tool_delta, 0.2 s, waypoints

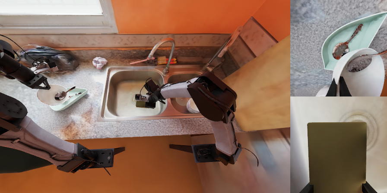R 28 667 269, -33 94 8, 10 -5 99, 57. L -493 422 253, -2 100 2, 89 2 -46, 5. Camera 741, 2 90 44, 100 -2 0

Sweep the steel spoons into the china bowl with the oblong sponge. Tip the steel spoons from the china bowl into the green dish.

R475494531505502504459 L455448493508500500495
